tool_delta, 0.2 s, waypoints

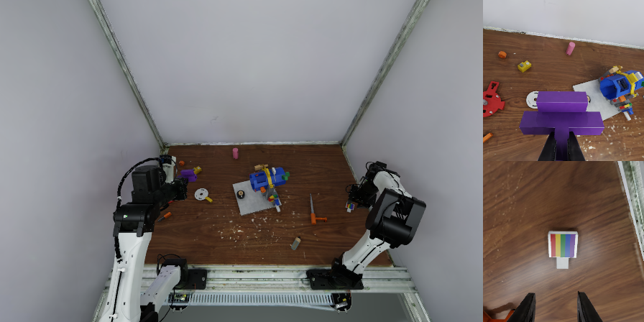R 516 839 428, 1 100 4, 86 1 -51, 40. L -216 575 386, 25 58 78, 96 -24 -12, 12. Camera 910, -1 77 64, 100 2 0

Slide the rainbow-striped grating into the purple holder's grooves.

R494501504499495501501 L488480493500505517488
